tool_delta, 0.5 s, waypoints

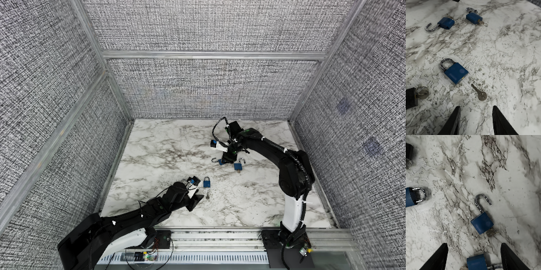R 120 788 495, -36 93 12, 24 -4 97, 60. L -14 821 303, 67 58 46, 65 -16 -74, 37. Camera 887, 0 77 64, 100 -1 0

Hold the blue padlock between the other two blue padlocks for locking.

R495507503530505446501 L534514495486521490501
